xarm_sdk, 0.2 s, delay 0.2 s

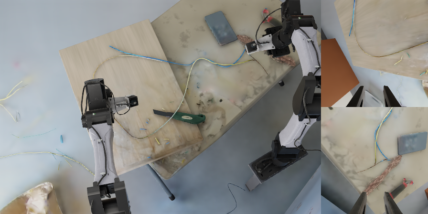R 341 -455 168, 31 8 -95, 93 -25 29, 27. L 448 143 184, 55 -25 -80, -75 29 -60, 29. Camera -113 252 1415, 33 -19 -92, -51 -86 0
right.set_servo_cartesian([340.8, -455.1, 168.1, 163.2, -8.6, 77.6])
right.set_gripper_position(245)
left.set_servo_cartesian([448.2, 142.8, 184.4, -143.0, -1.9, -112.4])
left.set_gripper_position(272)

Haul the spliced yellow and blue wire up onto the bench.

right.set_servo_cartesian([320.4, -445.6, 199.0, 164.2, -9.9, 78.1])
right.set_gripper_position(251)
left.set_servo_cartesian([432.2, 152.1, 203.1, -143.5, -1.0, -114.0])
left.set_gripper_position(282)
